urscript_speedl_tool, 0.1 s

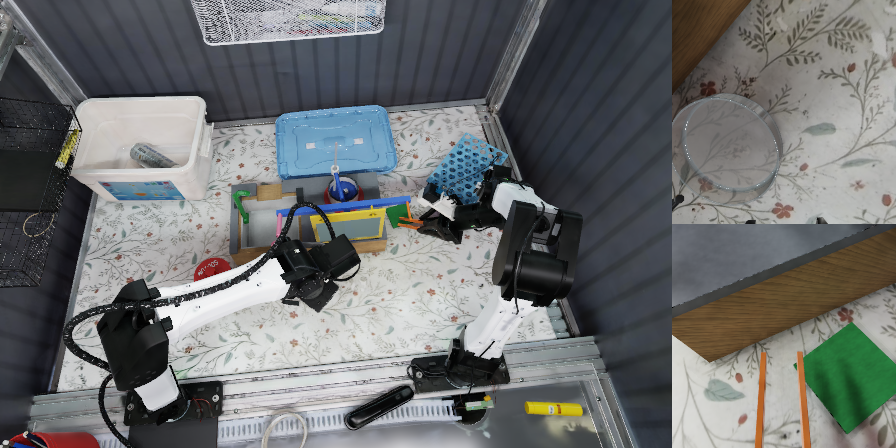R 192 859 445, -75 63 17, 30 10 95, 30. L -70 829 278, 0 97 24, 77 15 -61, 24. Camera 923, -2 89 46, 100 2 0

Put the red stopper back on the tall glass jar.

speedl(in_tool([-0.042, -0.048, 0.044, 0.08, 0.13, -0.28]), a=5) # right
rq_move(171) # right
speedl(in_tool([0.003, 0.003, -0.003, -0.02, 0.02, 0.01]), a=5) # left
rq_move(188) # left
